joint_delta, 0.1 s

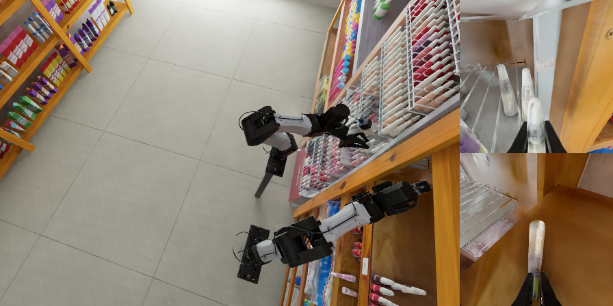R joints 40 100 80 -9 5 3, 414 102 247, 72 50 -48, 57 -82 0, 10. L joints 31 46 18 18 41 7, 298 279 225, 98 -17 -14, -18 -98 -1, 18. Camera -101 -240 1019, -12 37 -92, 95 30 0

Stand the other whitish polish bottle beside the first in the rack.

R512449442505517510490 L500499503490499503514
